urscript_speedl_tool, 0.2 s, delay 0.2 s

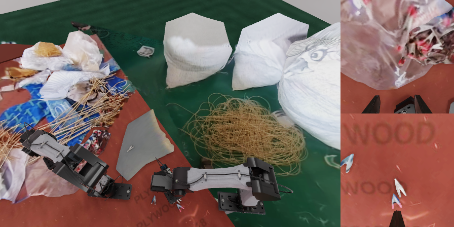R 39 850 147, -3 100 2, 85 1 53, 0. L -462 820 271, -5 100 3, 74 2 68, 43. Camera 940, 2 83 56, 100 -2 0

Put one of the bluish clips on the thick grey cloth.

speedl(in_tool([-0.121, -0.005, 0.076, -0.03, -0.07, -0.34]), a=5) # right
rq_move(142) # right
speedl(in_tool([0.000, 0.002, 0.000, 0.00, 0.00, 0.00]), a=5) # left
rq_move(132) # left
